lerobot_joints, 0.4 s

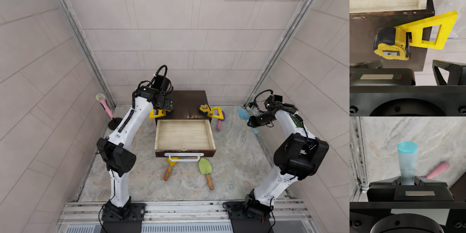R joints -21 110 99 -60 -13 -32, 426 -425 163, 36 9 -93, -23 97 1, 23. L joints -24 117 130 -68 -12 -18, 473 124 289, 60 -5 -80, 7 100 -1, 85. Camera -51 60 811, 64 -1 -77, -1 -100 0
{"right_j1.pos": -20.7, "right_j2.pos": 110.4, "right_j3.pos": 98.8, "right_j4.pos": -59.8, "right_j5.pos": -12.9, "right_j6.pos": -31.8, "right_grip.pos": 25, "left_j1.pos": -24.3, "left_j2.pos": 116.5, "left_j3.pos": 129.7, "left_j4.pos": -67.9, "left_j5.pos": -12.3, "left_j6.pos": -17.9, "left_grip.pos": 91}

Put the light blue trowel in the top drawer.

{"right_j1.pos": -15.3, "right_j2.pos": 102.5, "right_j3.pos": 100.8, "right_j4.pos": -64.9, "right_j5.pos": -16.0, "right_j6.pos": -41.2, "right_grip.pos": 0, "left_j1.pos": -15.7, "left_j2.pos": 111.8, "left_j3.pos": 123.8, "left_j4.pos": -67.6, "left_j5.pos": -8.1, "left_j6.pos": -12.2, "left_grip.pos": 93}
